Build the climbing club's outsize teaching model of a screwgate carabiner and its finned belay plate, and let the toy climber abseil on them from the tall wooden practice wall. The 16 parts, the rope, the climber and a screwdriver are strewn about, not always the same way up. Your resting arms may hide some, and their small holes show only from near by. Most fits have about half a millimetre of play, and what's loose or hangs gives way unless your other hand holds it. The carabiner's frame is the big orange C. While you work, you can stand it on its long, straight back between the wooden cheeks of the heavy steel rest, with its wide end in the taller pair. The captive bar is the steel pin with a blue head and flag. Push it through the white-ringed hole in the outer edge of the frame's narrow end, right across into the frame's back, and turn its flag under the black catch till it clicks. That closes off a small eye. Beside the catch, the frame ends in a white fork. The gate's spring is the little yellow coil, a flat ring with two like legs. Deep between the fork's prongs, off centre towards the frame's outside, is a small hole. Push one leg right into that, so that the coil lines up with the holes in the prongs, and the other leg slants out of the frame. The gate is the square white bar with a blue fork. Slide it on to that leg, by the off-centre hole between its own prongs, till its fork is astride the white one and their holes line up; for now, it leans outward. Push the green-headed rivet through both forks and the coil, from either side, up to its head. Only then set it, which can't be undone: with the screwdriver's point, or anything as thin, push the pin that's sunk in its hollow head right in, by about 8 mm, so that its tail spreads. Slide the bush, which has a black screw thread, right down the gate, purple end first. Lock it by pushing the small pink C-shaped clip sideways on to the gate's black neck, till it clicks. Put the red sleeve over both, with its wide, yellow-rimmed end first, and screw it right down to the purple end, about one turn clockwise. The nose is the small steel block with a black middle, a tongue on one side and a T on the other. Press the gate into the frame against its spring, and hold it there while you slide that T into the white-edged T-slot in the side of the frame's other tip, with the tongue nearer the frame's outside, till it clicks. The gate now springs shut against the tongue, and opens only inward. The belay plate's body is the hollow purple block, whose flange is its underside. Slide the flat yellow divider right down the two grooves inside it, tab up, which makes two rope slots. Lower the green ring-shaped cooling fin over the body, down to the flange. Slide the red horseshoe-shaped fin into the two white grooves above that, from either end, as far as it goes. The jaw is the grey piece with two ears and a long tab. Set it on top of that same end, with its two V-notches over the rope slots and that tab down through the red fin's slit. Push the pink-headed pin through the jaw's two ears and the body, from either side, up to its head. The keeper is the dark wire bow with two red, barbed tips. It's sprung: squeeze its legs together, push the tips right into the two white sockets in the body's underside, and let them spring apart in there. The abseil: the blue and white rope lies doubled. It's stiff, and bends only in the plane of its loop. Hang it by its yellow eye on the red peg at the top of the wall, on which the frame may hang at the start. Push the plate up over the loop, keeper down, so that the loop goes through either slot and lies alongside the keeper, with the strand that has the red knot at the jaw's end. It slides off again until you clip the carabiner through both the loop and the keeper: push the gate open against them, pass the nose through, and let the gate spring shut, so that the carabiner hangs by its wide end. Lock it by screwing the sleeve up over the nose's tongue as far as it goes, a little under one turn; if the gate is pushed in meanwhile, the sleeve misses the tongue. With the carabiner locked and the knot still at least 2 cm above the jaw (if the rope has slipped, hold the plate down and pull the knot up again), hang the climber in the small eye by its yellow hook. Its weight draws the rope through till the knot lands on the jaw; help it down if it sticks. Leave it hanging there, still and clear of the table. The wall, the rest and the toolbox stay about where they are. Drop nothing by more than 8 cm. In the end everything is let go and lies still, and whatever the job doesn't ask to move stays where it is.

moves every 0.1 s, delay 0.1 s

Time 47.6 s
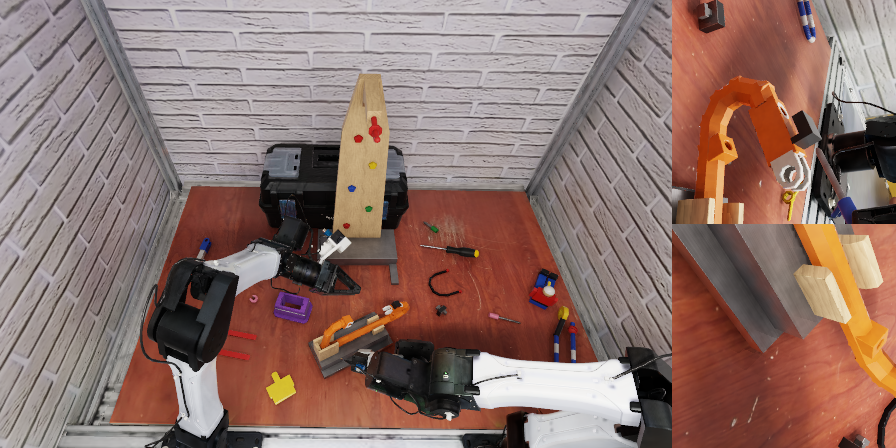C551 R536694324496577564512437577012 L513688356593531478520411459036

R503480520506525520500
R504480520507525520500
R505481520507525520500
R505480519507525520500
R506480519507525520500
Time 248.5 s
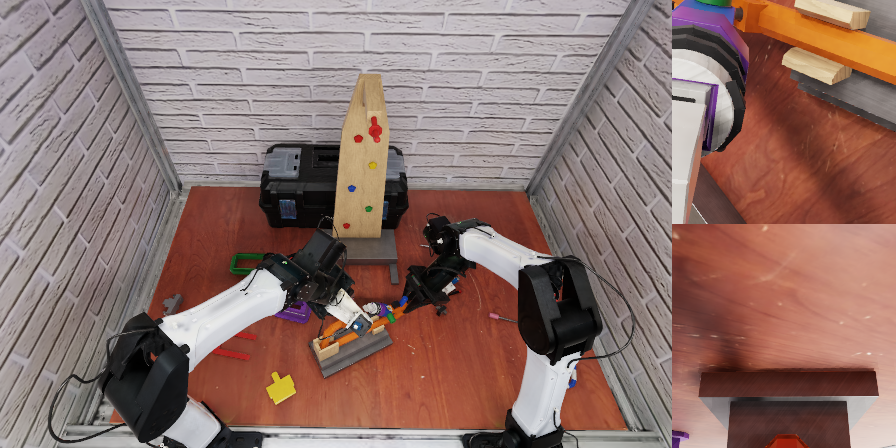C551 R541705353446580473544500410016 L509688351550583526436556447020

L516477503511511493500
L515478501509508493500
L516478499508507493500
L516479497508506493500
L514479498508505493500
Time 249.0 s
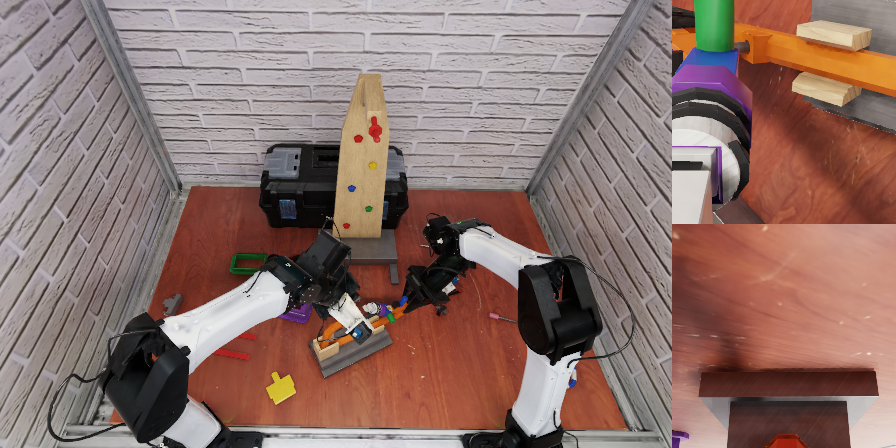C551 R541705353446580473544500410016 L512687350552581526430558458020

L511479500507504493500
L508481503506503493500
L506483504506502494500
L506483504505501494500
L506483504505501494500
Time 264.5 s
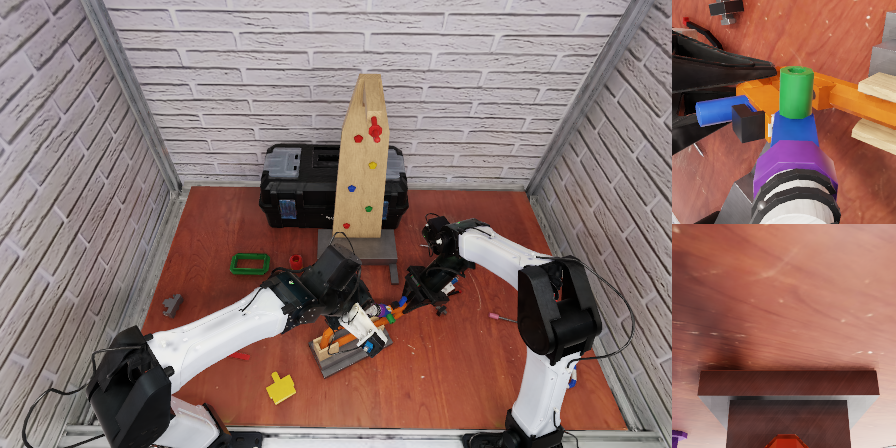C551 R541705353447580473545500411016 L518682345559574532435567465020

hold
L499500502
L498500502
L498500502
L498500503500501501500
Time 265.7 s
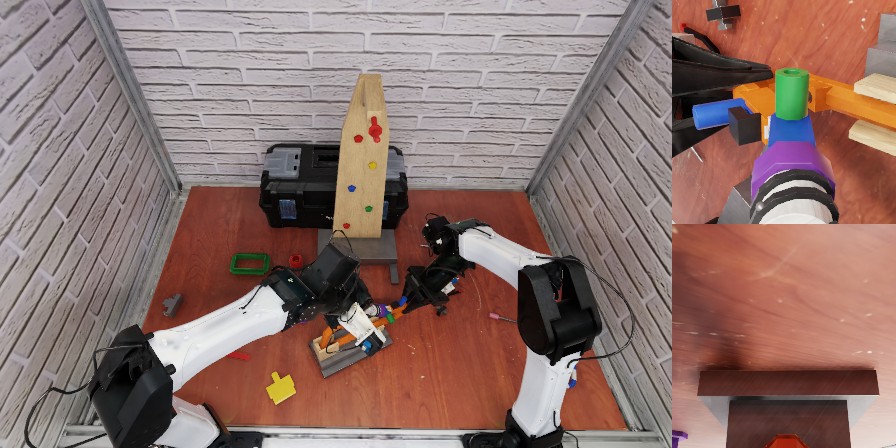C551 R541705353447580473545500410016 L518682345559575530434566465020

L494500510
L495499509
L495499509
L495499509
L495499509
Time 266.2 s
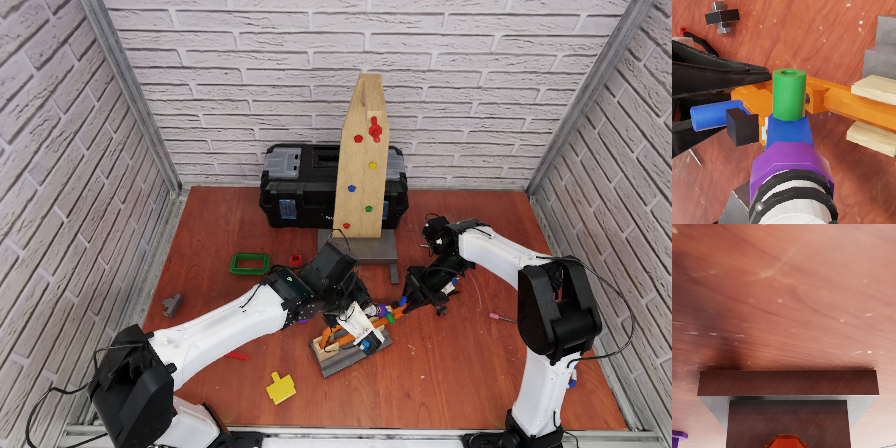C551 R541705353447580473545499410016 L518682345560575528433566466020

L495499509
L496499507
L496499506
L497499505
L497499505
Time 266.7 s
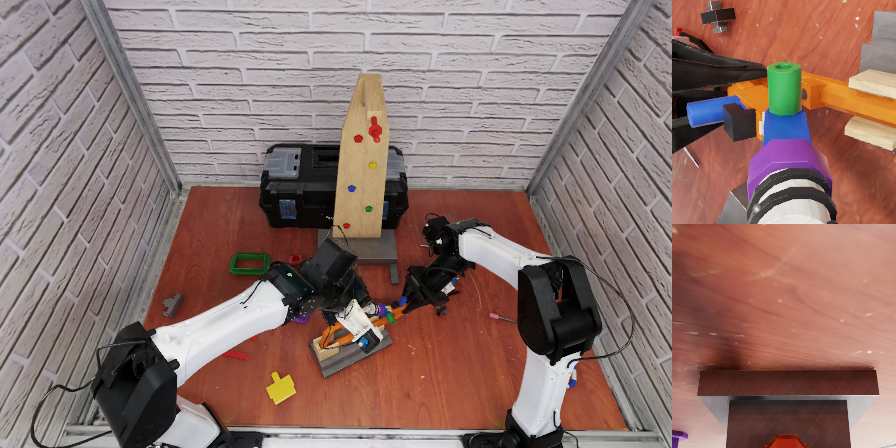C551 R541705353447580473544499410016 L517682346559576527432565466020

L497499505
L498499504
L499499504
L500500503
L501500503
L500500504
L500500505
L499500505
L498500506
L497501507
L496500508
L499500506
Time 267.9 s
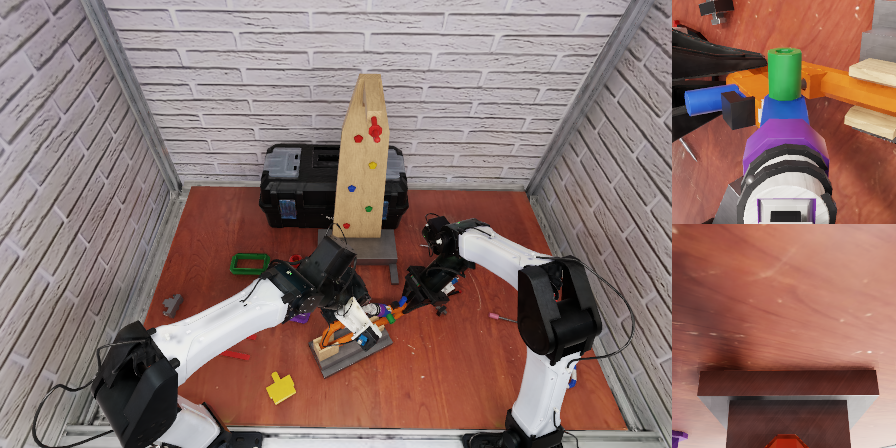C551 R541705353447580473544499410016 L516682348559576528432565465020

L503502500
L504503498
L504503498
L505503498
L504503498
L503503499
L503503499
L503503499
L502504499
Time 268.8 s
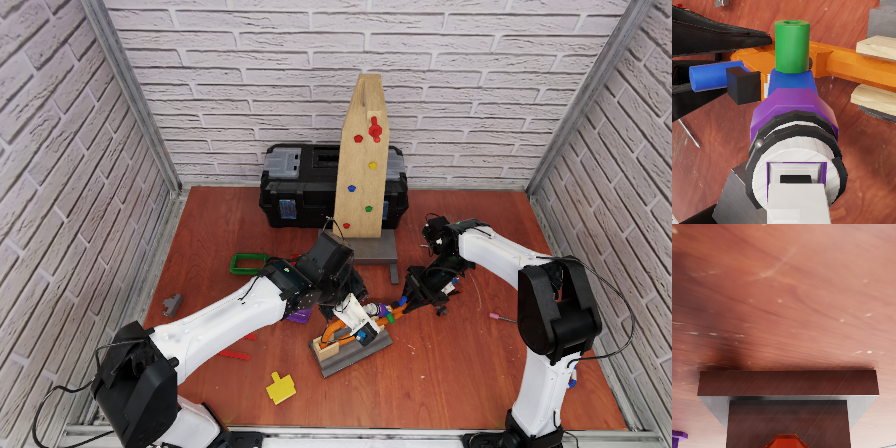C551 R541705353447580473544499410016 L516681349558575530433566466020

L501505499
L499505499
L499504498
L499502499
hold
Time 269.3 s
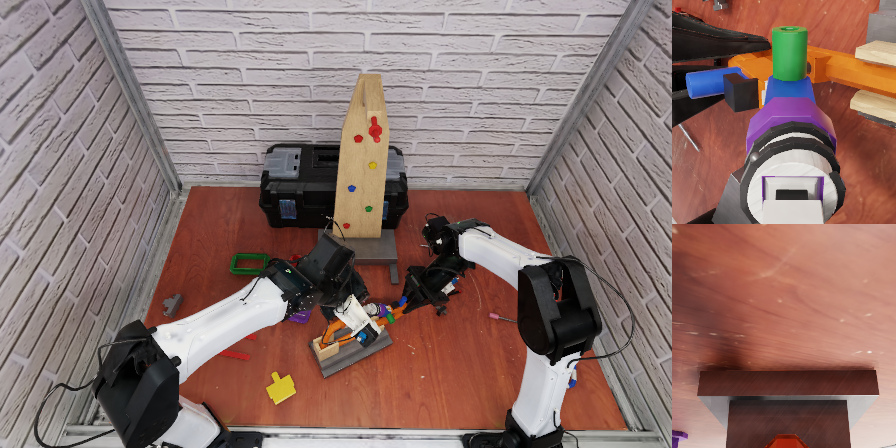C551 R541705353447580473545499410016 L516682349558576530433565466020

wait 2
L500500498
L501500496
L502500495
L502499494
L501497495
L501496495
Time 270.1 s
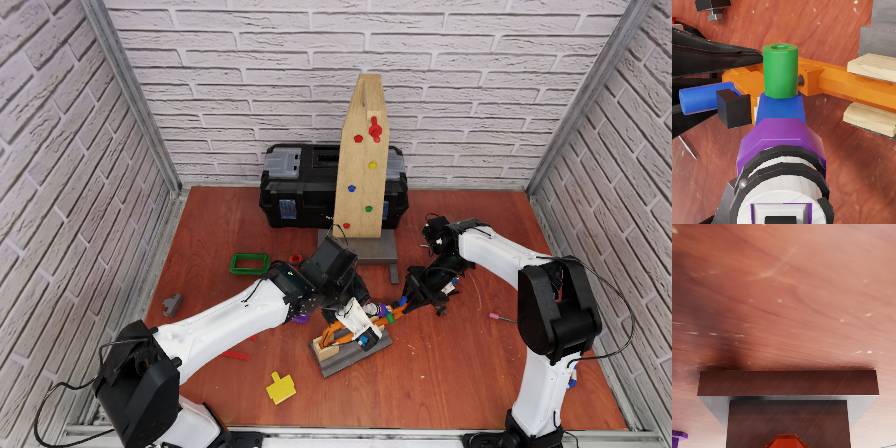C551 R541705353447580473545499410016 L517683347558576529432565466020

L500495497
L499495498
L499495499
L499494499
L499494499
L500493498
L500494498
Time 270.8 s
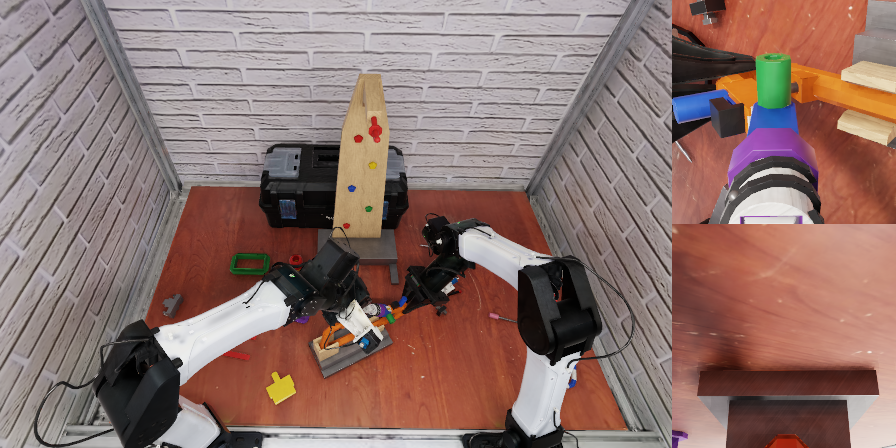C551 R541705353447580473545500410016 L517684346557577529431564466020

L500494499
L499494499
L499494499
L499495499
L500498499
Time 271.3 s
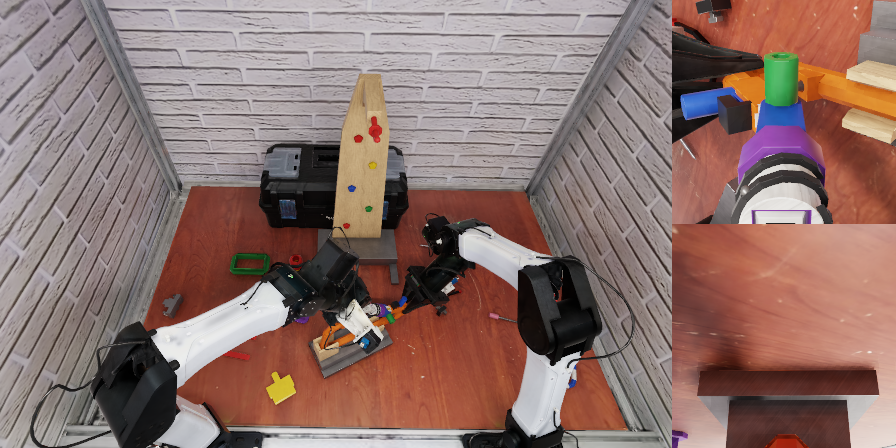C551 R541705353447580473545500410016 L517682346558576530432565466020

hold
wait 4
L501502499
L502502499
L502502499
L502502499
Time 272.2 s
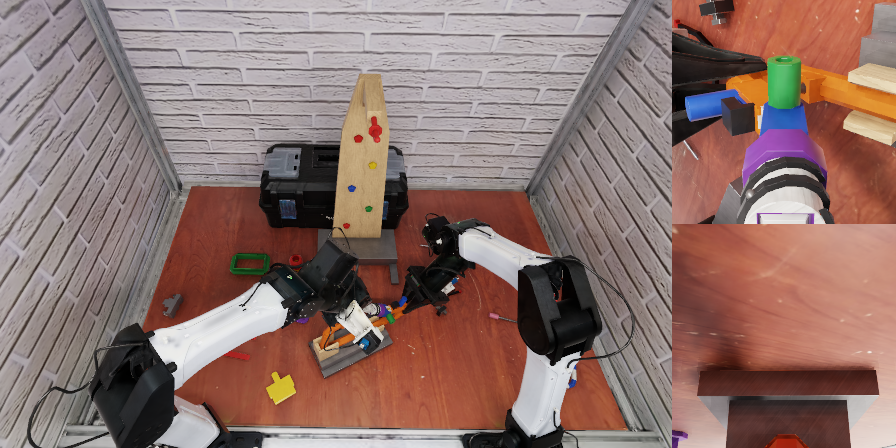C551 R541705353447580473545500410016 L517682346558576529432565466020

L502502499
L503501498
L503500498
L502500500
hold
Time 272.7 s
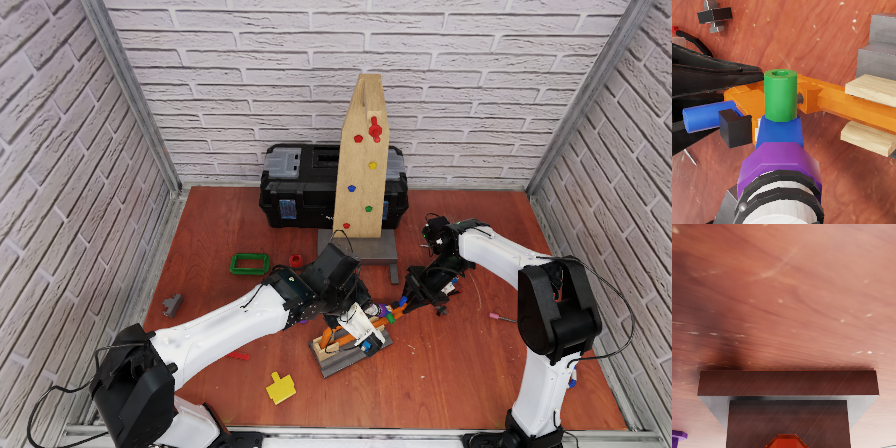C551 R541705353447580473545500411016 L518683345558576529432565465020

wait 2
L501499500
hold
L502499500
L502499500
L502498499
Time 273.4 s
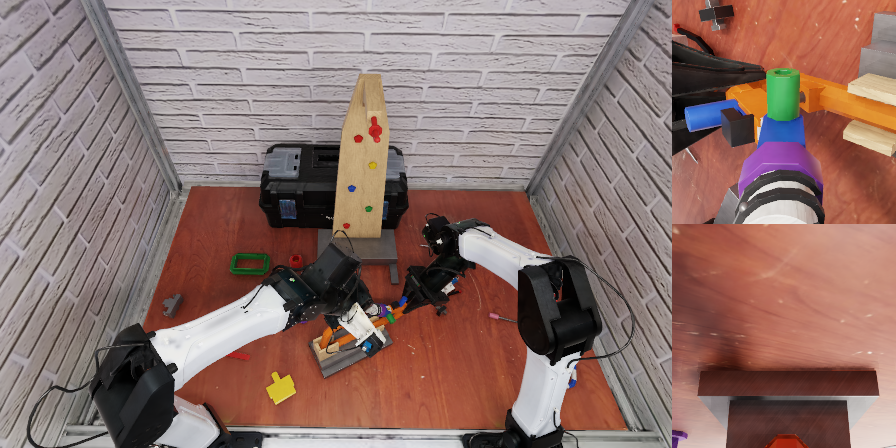C551 R541705353447580473545500411016 L518683345558576530433565465020

L503498499
L503498499
L504498498
L504498497
L505498496
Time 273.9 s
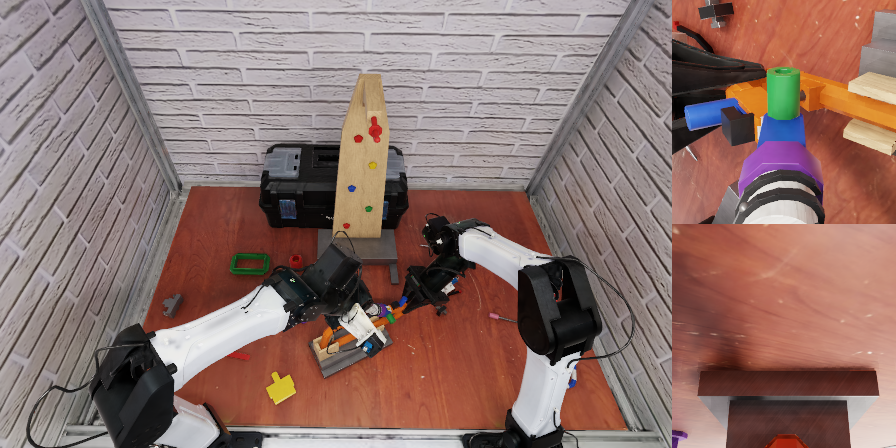C551 R541705353447580473545500411016 L518683345557576531433565465020

L505498496
L504498497
L505498497
L505498497
L504498497
L504498497
L504498497
L504498497
L504498497
L504498497
L504498497
L503498497
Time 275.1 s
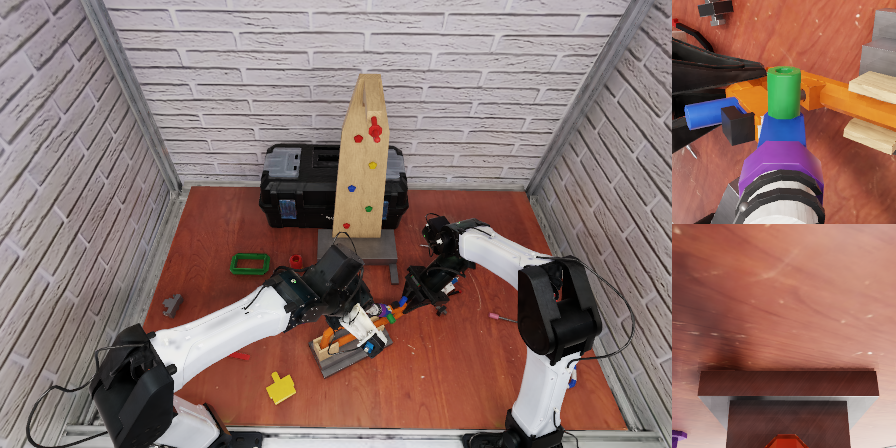C551 R541705353447580473545500411016 L518682345557576531432565465020

L503498498
L503498498
L503498498
L503499498
L503499498
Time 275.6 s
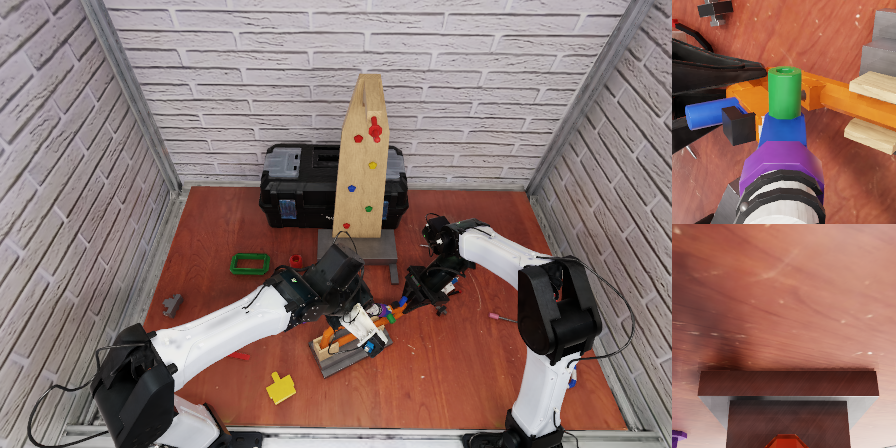C551 R541705353447580473545500411016 L518682345557576531432565465020

L502499500
L500499502
L499499504
L498499506
L498499505
L498500505
L497501505
L497500505
L497500505
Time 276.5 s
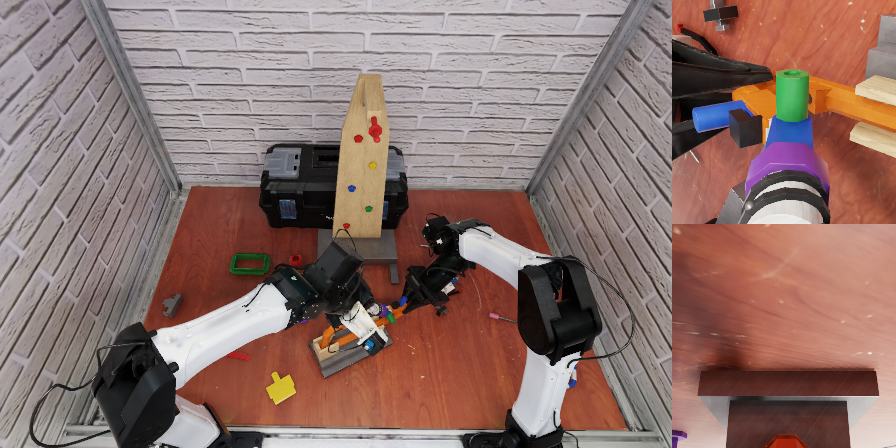C551 R541705353447580473545500411016 L519682345558576530433565465020

L497500505
L497500504
L497500504
L497500504
L498500504
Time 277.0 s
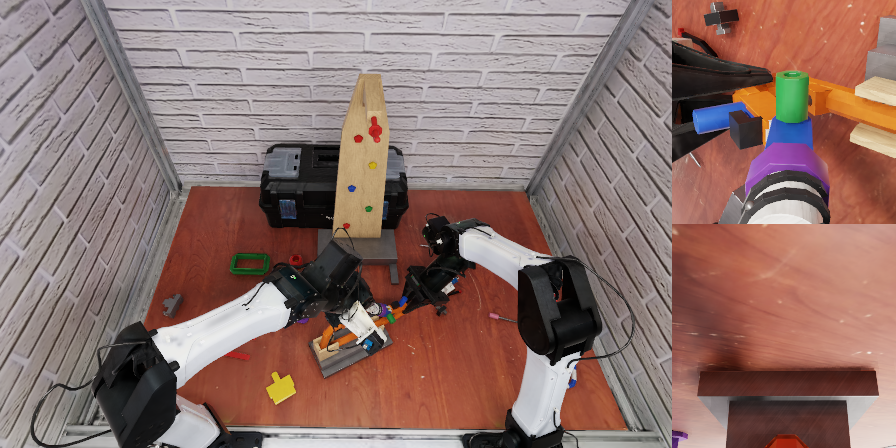C551 R541705353447580473545500410016 L519682345559576528433565465020

L498500504
L498500504
L498500503
L498500503
L498500503
L498500503
L498500503
L498500503
L498500503
L498500503
L498500503
L499500502
L499500502
L499500502
L498500502
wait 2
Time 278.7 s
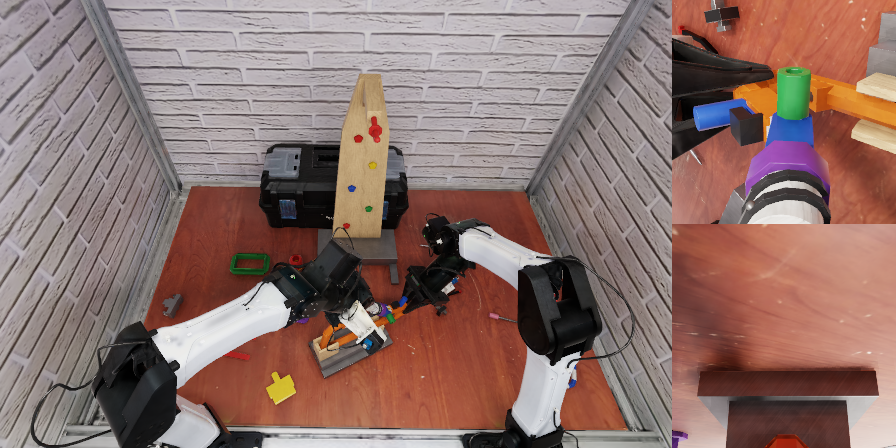C551 R541705353447580473545500410016 L519682345559576529432565466020

hold
L500500499
L501500499
L501499498
L502499498
L502499497
L503499496
L503499495
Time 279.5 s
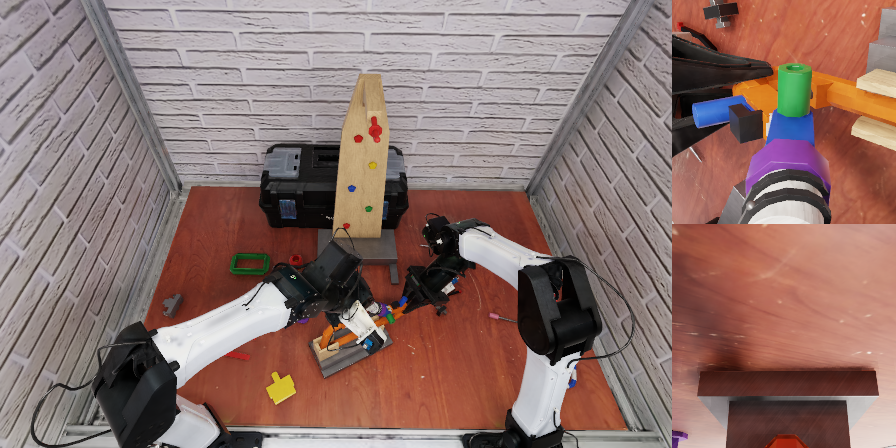C551 R541705353447580473545500410016 L518682346558576530432565466020

L504499494
L505499492
L505499491
L505499492
L504500492
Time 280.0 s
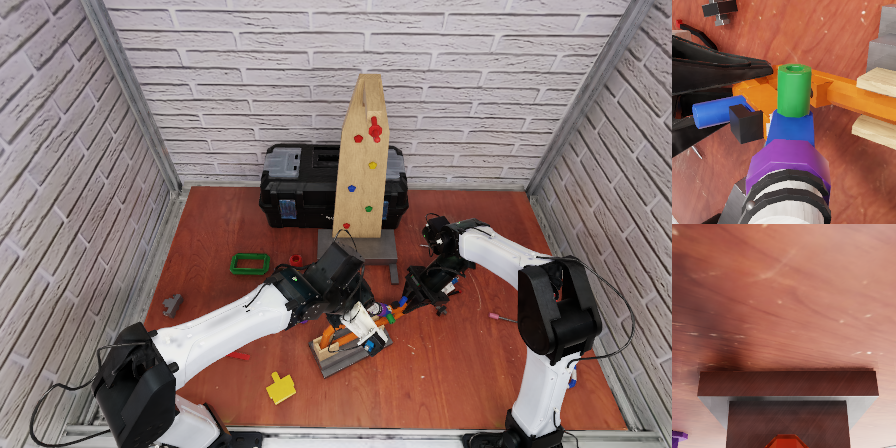C551 R541705353447580473545500410016 L519682345557576531432565466020

L504500492
L504500492
L504500492
L504500493498501499500
L504500493498502499500
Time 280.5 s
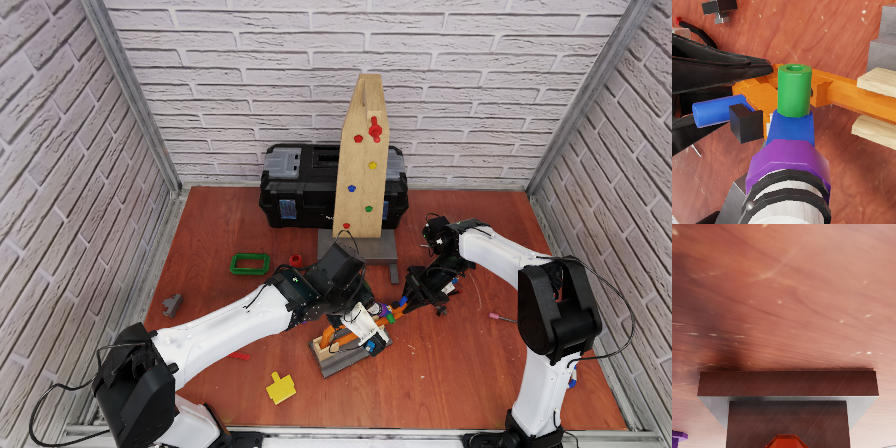C551 R541705353447580473545500410016 L519682345556576532432565466020

L504500493498502499500
L504500494498502499500
L503500494498502499500
L502500496498503499500
L501500498498503499500
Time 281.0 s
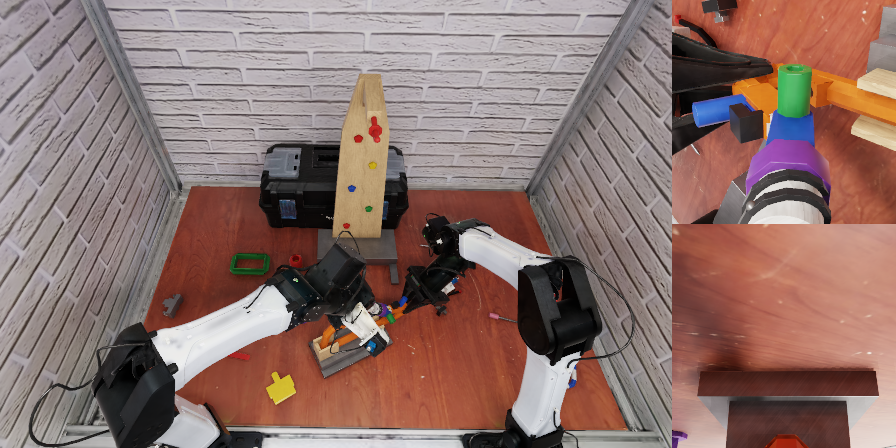C551 R541705353447580473545500411016 L519682345556576532432565465020

L501500500498503499500
L500499501498503499500
L499499503498503499500
L498499505499503499500
L498499505
L498499504
L499499504
L498499505
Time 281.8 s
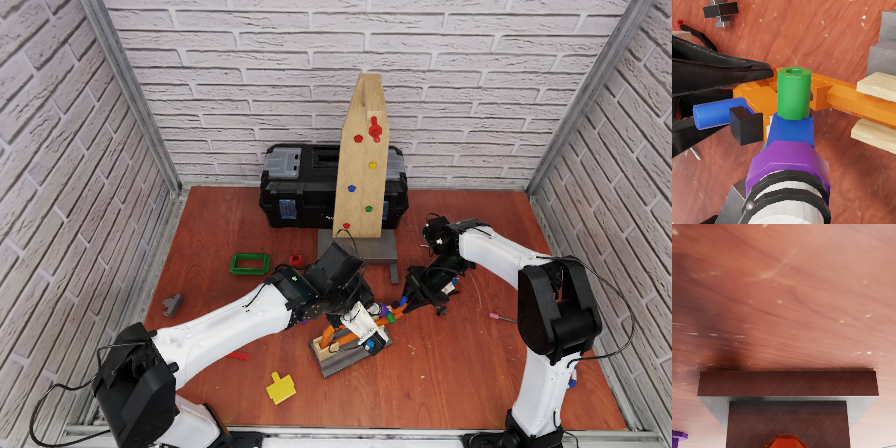C551 R541705353447580473545500410016 L519682345557576531433565465020

L498499505
L498499504
L500499503
L500499503
L500499503
L499499503
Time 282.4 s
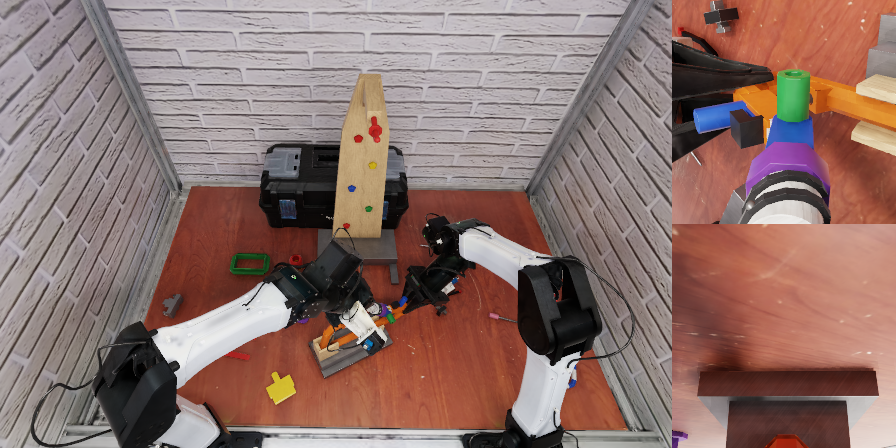C551 R541705353447580473545500410016 L519682345558576529432565466020

L499499503
L499499503
L499499503
L499499502
L499499502
L499499502
L500499502
L500499502
L500499502
L500499502
L500499502
L500499502
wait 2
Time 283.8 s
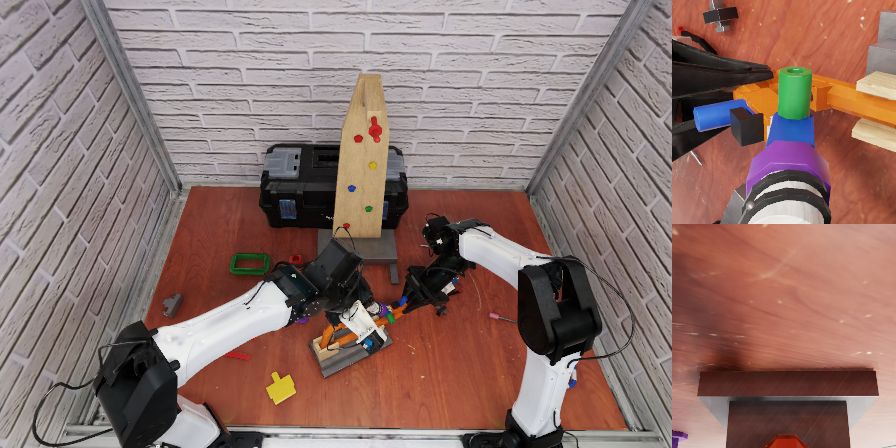C551 R541705353447580473545500410016 L519682345558576529432565466020

hold
hold
L500500500502498500509
L499500500504496501500
L499500499506494502500
L499500497507493503500
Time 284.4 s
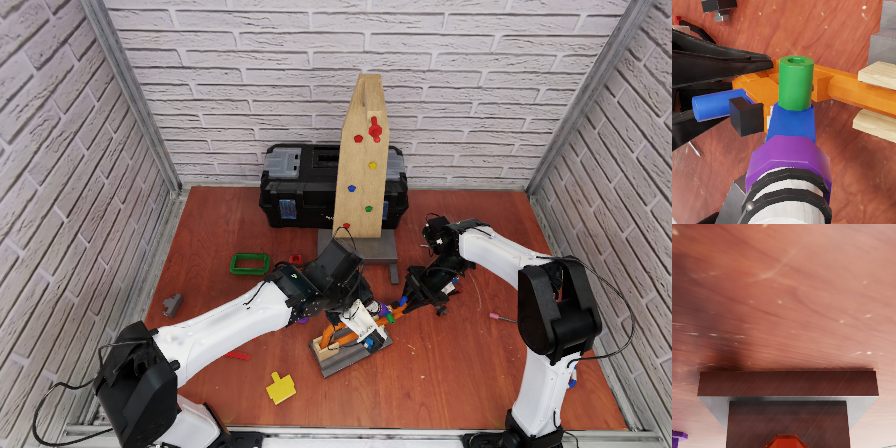C551 R541705353447580473545500410016 L518682346556576532432565466020

L499500495505495502500
L499501495503496500500
L499502494
L500502493
L501502491
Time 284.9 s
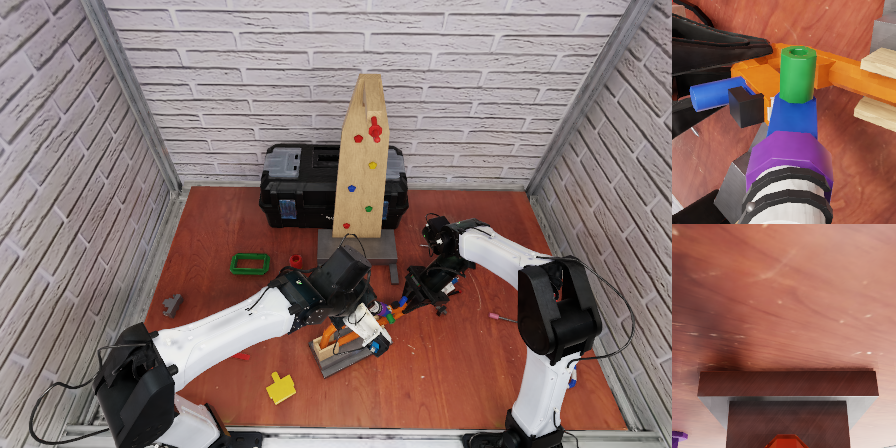C551 R541705353447580473545500410016 L519681346552576538431564465020

L501502490
L501502490
L502502490
L501502490
L501502490
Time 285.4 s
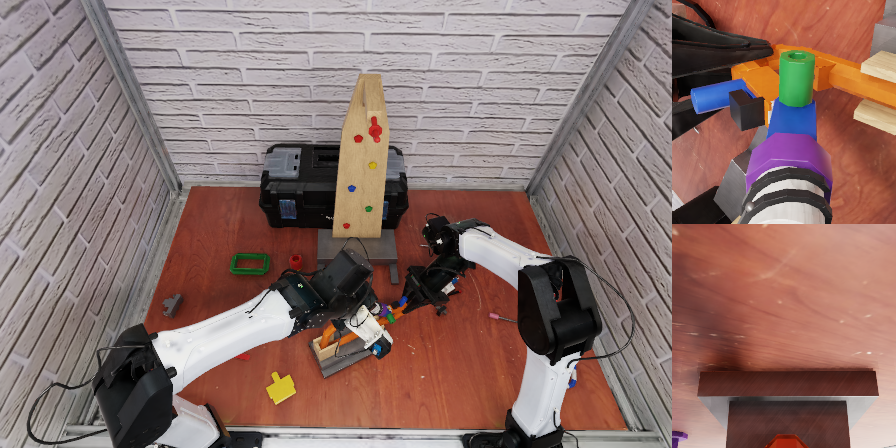C551 R541705353447580473545500410016 L519681345551576540432564465020

L501502491
L501502491
L501502491
L501502491
L502501491
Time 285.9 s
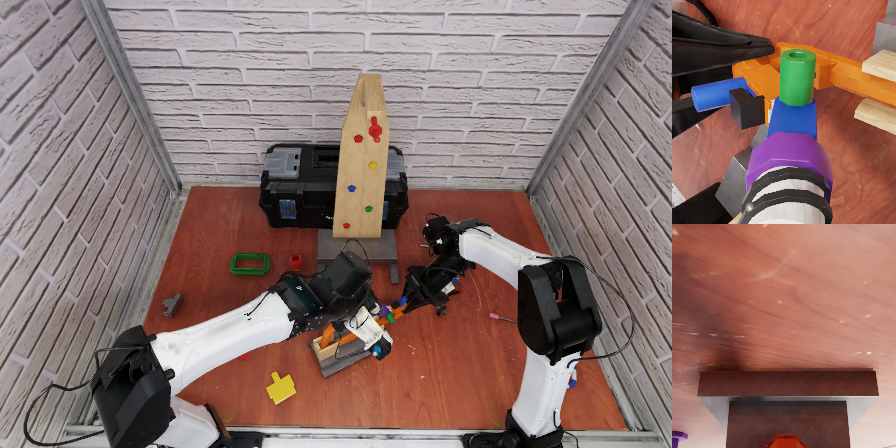C551 R541705353447580473545500411016 L519681345551575541433565465020

L502501492498503500500
L502501492498503500500
L501501493498503500500
L501501493498503500500
L500501496497504500506
L499501499496504499500
L498501502496505499500
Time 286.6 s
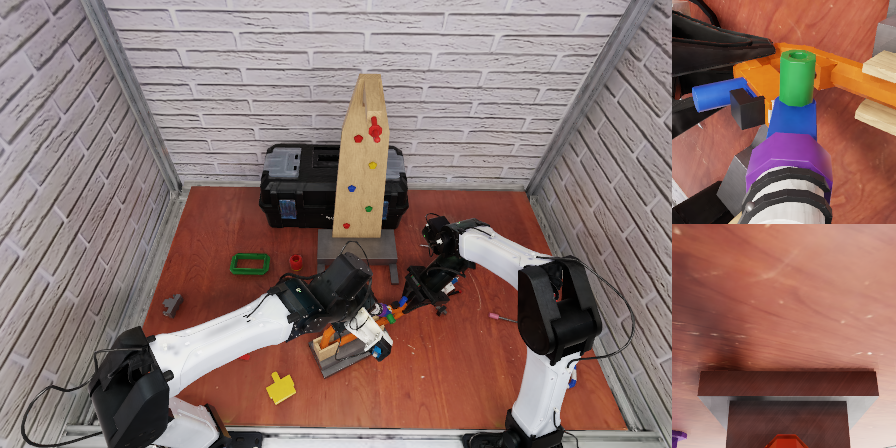C551 R541705353447580473545500411016 L519682345552575541433566465020

L497501504495506499500
L497501504496505499500
L496501507497504500500
L495500510497504500500
L495500511498503501500
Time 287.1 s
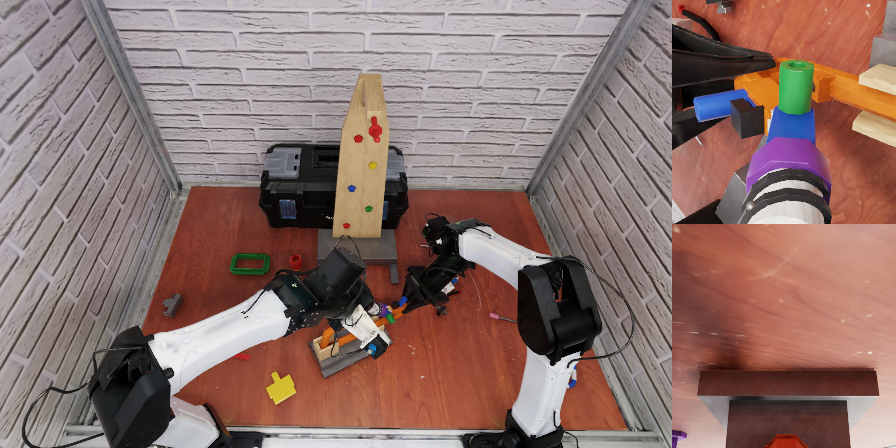C551 R541705353447580473545500411016 L519682345556575535433566465020

L496500510
L497499510
L496499511
L496499511
L496499511
